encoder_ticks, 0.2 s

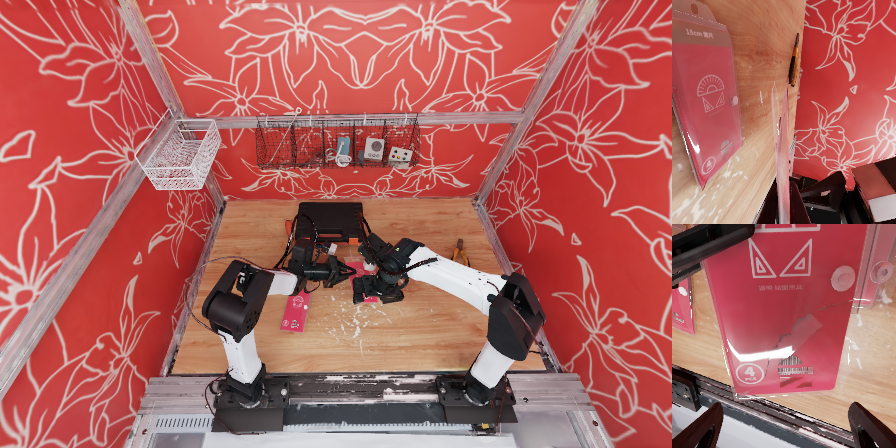R joints 45 100 79 -61 -15 37, 216 -31 124, -7 28 -96, 13 -95 -29, 93. L joints -23 106 45 28 55 -63, 319 19 107, 14 -94 -30, 6 -30 95, 8. Camera -131 61 897, 64 1 -77, -1 -100 -2
2559,3188,2950,1352,1883,2474,93,1783,3252,2561,2364,2669,1328,8

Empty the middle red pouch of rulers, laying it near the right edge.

2540,3192,2951,1341,1848,2442,93,1783,3252,2561,2364,2669,1328,0
